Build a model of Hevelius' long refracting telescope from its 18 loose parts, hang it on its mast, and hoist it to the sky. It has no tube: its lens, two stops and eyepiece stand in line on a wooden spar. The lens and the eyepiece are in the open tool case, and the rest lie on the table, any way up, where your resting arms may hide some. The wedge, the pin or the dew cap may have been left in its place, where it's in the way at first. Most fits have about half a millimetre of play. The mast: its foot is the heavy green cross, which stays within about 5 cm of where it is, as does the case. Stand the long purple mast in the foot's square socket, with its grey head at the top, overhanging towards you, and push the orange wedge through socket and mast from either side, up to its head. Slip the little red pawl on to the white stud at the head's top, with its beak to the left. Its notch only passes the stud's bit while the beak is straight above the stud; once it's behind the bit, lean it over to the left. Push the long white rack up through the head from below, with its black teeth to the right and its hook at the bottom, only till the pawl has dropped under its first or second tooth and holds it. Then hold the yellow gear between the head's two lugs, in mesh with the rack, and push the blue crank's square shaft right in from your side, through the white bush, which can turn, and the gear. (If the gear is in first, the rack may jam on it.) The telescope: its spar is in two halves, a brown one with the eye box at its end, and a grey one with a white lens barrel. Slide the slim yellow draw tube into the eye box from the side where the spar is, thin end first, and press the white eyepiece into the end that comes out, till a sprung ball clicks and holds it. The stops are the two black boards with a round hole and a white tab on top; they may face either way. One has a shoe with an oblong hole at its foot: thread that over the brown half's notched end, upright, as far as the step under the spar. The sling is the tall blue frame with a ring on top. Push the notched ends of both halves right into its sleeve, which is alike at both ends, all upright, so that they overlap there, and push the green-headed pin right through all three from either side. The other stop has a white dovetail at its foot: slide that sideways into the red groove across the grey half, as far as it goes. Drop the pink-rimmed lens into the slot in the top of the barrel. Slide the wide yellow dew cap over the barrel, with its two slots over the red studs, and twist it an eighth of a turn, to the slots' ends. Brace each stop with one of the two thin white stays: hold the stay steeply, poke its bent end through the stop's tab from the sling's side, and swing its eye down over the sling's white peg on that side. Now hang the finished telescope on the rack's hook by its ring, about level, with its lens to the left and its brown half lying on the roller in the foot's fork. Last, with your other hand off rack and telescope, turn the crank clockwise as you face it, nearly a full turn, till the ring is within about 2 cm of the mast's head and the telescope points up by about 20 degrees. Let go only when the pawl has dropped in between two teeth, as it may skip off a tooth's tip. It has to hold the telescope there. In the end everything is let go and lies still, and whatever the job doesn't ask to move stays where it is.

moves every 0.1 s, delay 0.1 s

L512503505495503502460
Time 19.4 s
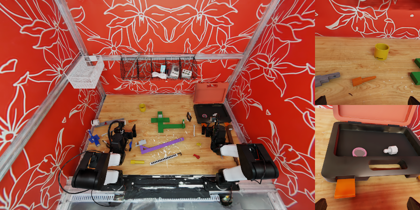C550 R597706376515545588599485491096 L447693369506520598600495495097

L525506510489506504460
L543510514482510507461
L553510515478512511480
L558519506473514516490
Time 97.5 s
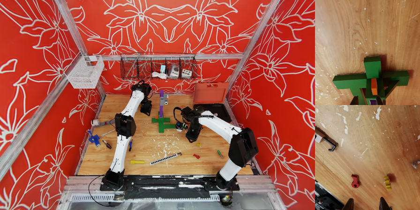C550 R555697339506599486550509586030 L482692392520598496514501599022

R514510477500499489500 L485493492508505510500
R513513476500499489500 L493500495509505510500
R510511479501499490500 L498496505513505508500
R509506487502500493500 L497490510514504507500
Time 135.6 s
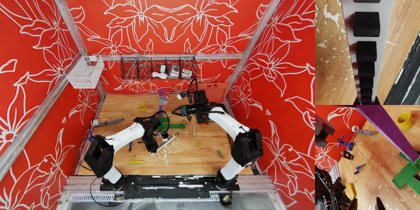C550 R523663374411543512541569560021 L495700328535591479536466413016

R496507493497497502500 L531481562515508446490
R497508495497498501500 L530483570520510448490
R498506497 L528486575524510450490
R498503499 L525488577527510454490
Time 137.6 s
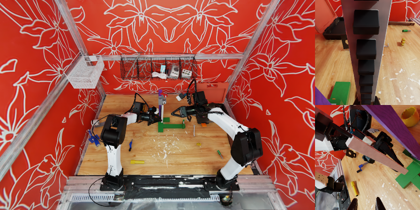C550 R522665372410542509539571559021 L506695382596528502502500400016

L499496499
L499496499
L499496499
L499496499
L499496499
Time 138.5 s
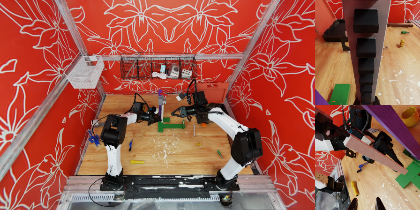C550 R522665372410542509539571559021 L507694381596527501501500400016

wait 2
L504500489503500503490
L509500477507499506490
L517500461514496512490
L526499452522493517490
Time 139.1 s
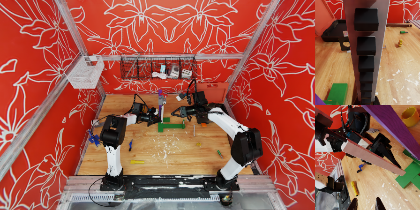C550 R522665372410542509539571559021 L506694376596528502501502400016

L535499455530488521490
L537503465535483522490
L534508482536475519490
L529509497536469515490
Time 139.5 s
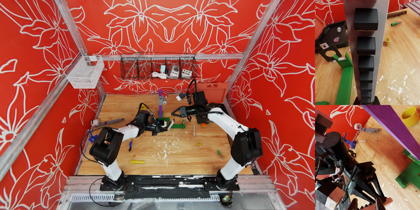C550 R522665372410542509539571559021 L519692356591539512499532405016

L526505513536465509490
L524498524536462503490
L520491536533462497490
L516492542529462493490
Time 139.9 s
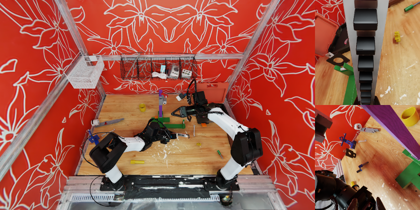C550 R522665372410542509539571559021 L531694354584535541513561422016

L508492544523466492490
L505486543520470491490
L502478534516477491490
L500476522512482493490
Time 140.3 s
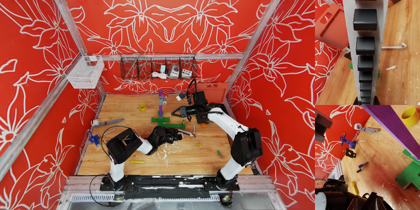C550 R522665372410542509539571559021 L535697364575523562531571437016

L498482511508486495490
L497490507505489498490
L498494505504490499490
L498496505503490500490
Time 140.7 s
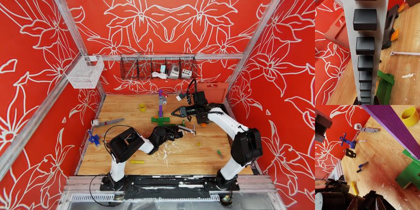C550 R522665372410542509539571559021 L535693366574517565536573441016

L497498505503490500490
L495500507502491501490
L492502509501492501490
L492502508500493501490
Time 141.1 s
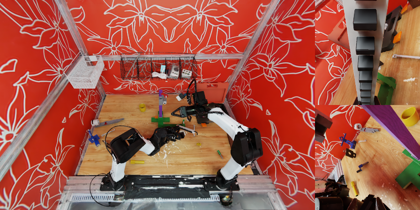C550 R522665372410542509539571559021 L536692365571515569538574444016

L495501506500495501490
L497501504500497500490
L499501502
hold
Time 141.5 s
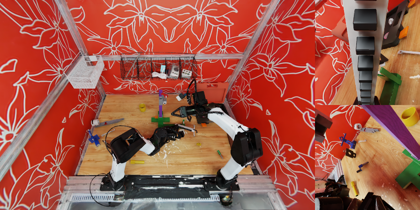C550 R522665372410542509539571559021 L534692367568515572540574446016

hold
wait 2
R508504500494503500507
R516508500487507499507
R526514497478511499500
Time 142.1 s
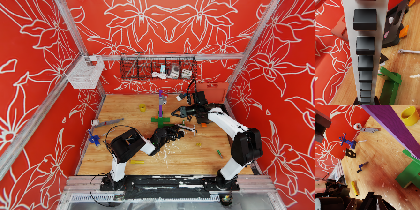C550 R523666372410543508540573556027 L534692367568515572540574446016

R533516495471514499500
R537516491466516499500
R537513486464517500500
R535510481463517501500
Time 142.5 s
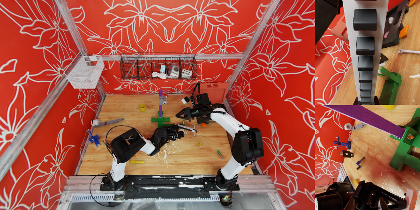C550 R533673372413549509550583524027 L534692367568515572540574446016

R533508478462517503500
R531503476463518504500
R528499475464518504500
R523497476467516505500
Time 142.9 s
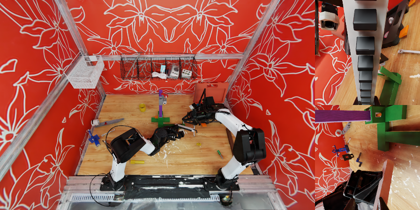C550 R544679367415553507551584482027 L534692367568515572540574446016

R518496478470515505500
R509498480474512505500
R503498481478510505500
R499494486486507504500
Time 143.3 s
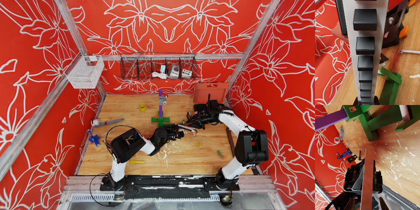C550 R548682363416553504546576453027 L534692367568515572540574446016

R499491491493504504500
R499488495497502504500
R500488496499501504500
R500488496500500503500
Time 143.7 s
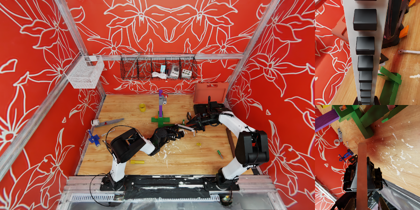C550 R548683361415553503544572447027 L534692367568515572540574446016

R500488496501500503500
R500490497
R500492498
R501496500
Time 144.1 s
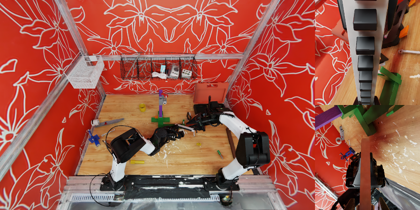C550 R548680360414551503542574448027 L534692367568515572540574446016

hold
hold
hold
hold
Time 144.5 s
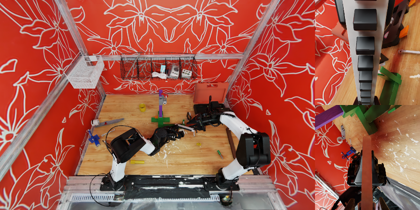C550 R548680360414551503541574447027 L534692367568515572540574446016

hold
R496504503500499500500
R491508505499499501500
R486512506499498502500
R484516508498498502500
R485515505498498502500
R486515503
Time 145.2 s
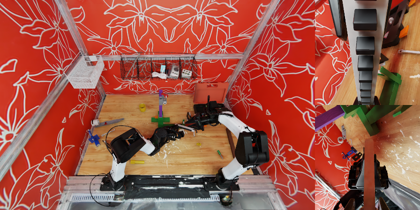C550 R545682362413549502541574447027 L534692367568515572540574446016

R487513502
R486513501
R488512501
R489512502
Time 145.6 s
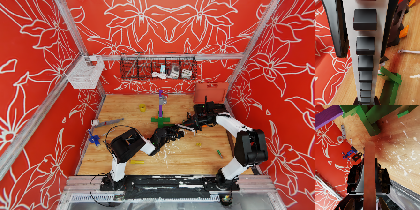C550 R542683362413549502540574447027 L534692367568515572540574446016

R489512502
R488513501
R490513501
R493511501
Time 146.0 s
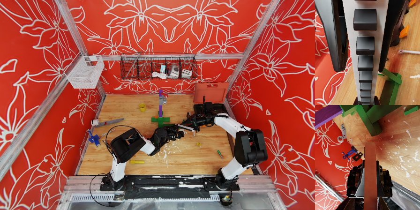C550 R540684362412548502540575447027 L534692367568515572541574446016

R496510502
R497510502
R497510502
R497510502
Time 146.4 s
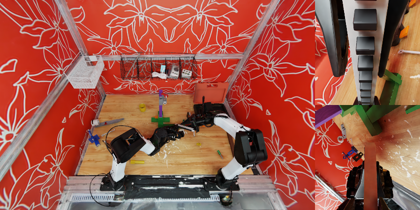C550 R539684362412548502539574446027 L534692367568515572541574446016

R497509501
R498507500
R500504500
R501502500
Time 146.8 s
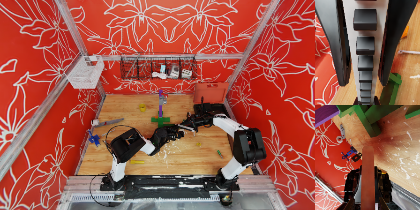C550 R538686362412548501540574446027 L534692367568515572541574446016

hold
hold
R501501500500500500473
R500501500500500500473
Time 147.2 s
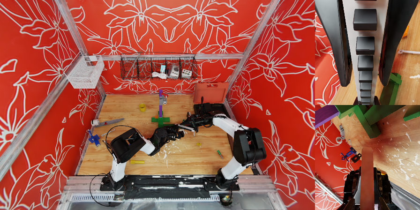C550 R538687362413549502540574446015 L534692367568515572541574447016

R500500500500500500486
R500500500500500500486
R500500500500500500486
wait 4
L500501499500500501514
L500501500500500501510
L499501500500500501508
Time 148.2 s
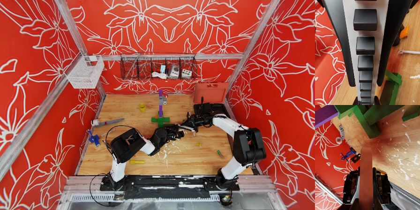C550 R539687362413549502540574446016 L534692367568515572541574447026

hold
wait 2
L492499493
L486497486
L480496481
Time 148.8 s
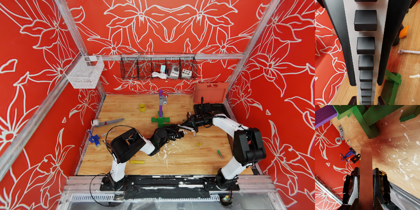C550 R539687362413549502541574446016 L533694366567517572539574446026

L482490482
L486487485
L489489487
L492490491
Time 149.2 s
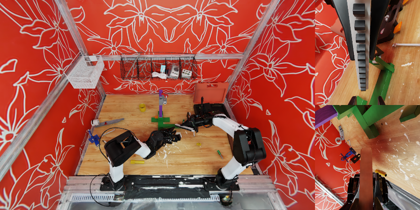C550 R539687362413549502541574446016 L528693360568518571538574445026

L493491493
L493490493502499498500
L492490492502499498500
L491489492502499497500
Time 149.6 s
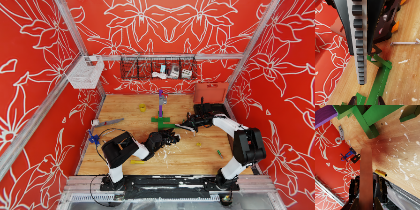C550 R539687362413549502541574446016 L526693358568519571538574444026

L491490492502499497500
L493491494502499497500
L495490497502499497500
L497489498502499497500
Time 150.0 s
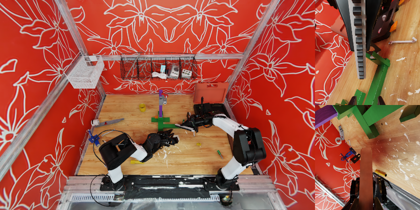C550 R539687362413549502541574446016 L524693357568519571537574444026

L498489499502499497500
L498490499502499497500
L498492499502499498500
L498493499
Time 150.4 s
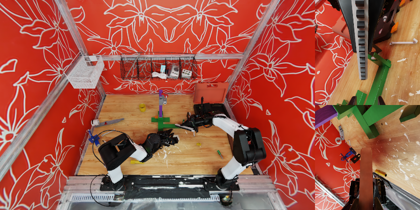C550 R539687362413549502541574446016 L524691356568517571538574445026

L498495499
L499497500
hold
hold
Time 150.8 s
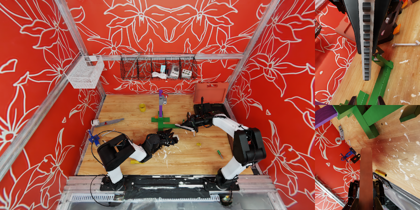C550 R539687362413549502541574446016 L524690356568516571540574446026

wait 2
L490496511497497500500
L481492522495495501500
L466485532490491502500
L455483539485489502500
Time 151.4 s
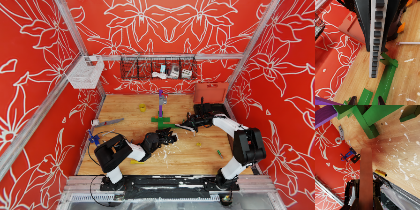C550 R539687362413549502541574446016 L518686361564516575543574448026

L451482537480488502500
L449486532476488502500
L446493526472488502500
L444498521469487502500
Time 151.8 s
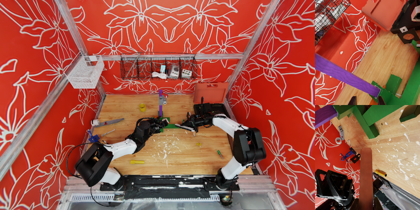C550 R539687362413549502541574446016 L500673374551523583554566448026

R490499491502498494490 L441499515468486500500
R481499483504497487490 L440497511467485497500
R466501478508495476490 L438495504467484494500
R459503478512496468490 L438492499467483492500
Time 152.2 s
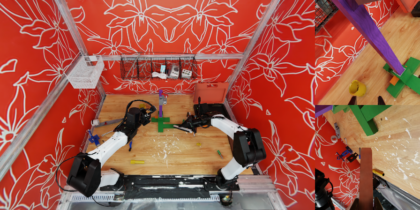C550 R532687357417556497550572452016 L480665382535540584567552447026

R457509488517498462490 L438490492467482489500
R459516497520500459490 L439488486468482487500
R463523509523503458490 L440489480469481485500
R464533518525505457490 L442491476469481483500
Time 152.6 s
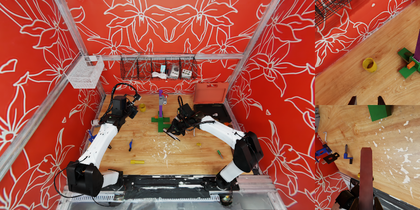C550 R510685350438578503575561475016 L457653383522554581583533455026

R468539526528506458490 L450497472470482483500
R468538532531505459490 L456501470472484483500
R469535541535505463490 L469505468476487484500
R469532547538504465490 L477506468479490485500
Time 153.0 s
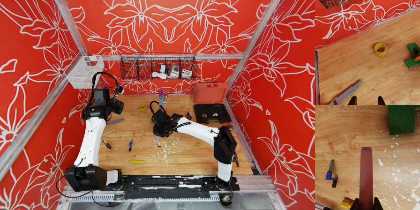C550 R491696353466591524593537491016 L439647377514566574594514470026

R473531551538503468490 L491508476484495488500
R474529554538502470490 L499509485488498491500
R482527553535502475490 L504510491491500494500
R488525551531502478490 L503508495493500495500
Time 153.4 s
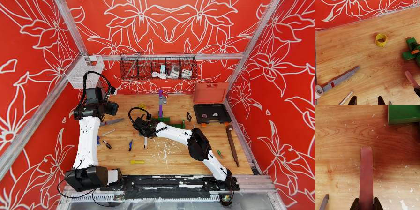C550 R475707365485584552599516502016 L437647372515571569596505474026

R499524542524503483490 L502505497495500496500
R503522537519504488490 L502504498495500496500
R508513525514504492490 L501503498497500497500
R507505518511504494490 L500502498498500498500
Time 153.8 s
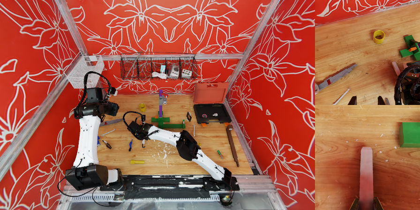C550 R473716373494577564600504505016 L437648372517573566596502473026

R506499514510504496490
R507499513508504496490
R507501511507504496490
R507501511507504496490
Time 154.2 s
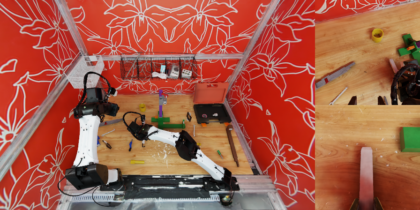C550 R473715374494575566600504505016 L437649371518574565596500473026

R507502509506503496490
R507503507505503497490
R505501505503502498490
R504501503
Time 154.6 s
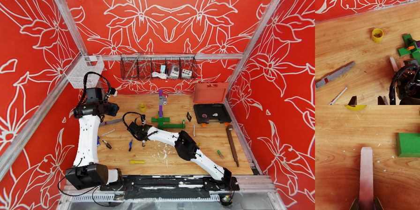C550 R473714376497571570600502503016 L437649371518574565596500474026

R504503501
R503504500
R502504499
R502504499
